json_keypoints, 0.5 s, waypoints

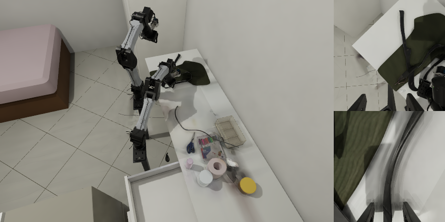R 264 295 15, 23 13 -96, 56 -83 2, 39. L 146 452 326, 28 40 -87, 82 -58 0, 50. Camera 133 -652 1061, 6 56 -83, 99 -10 0
{"right": {"points": [236.6, 278.8, 130.4, 247.7, 319.1, 14.2, 280.6, 270.4, 15.3]}, "left": {"points": [112.1, 404.0, 431.0, 174.8, 431.5, 326.4, 117.4, 472.1, 326.3]}}

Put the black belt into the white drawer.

{"right": {"points": [234.4, 278.7, 122.2, 253.2, 302.5, 5.6, 264.5, 286.0, 5.8]}, "left": {"points": [112.0, 403.9, 431.0, 174.6, 431.6, 326.4, 117.6, 471.9, 326.3]}}
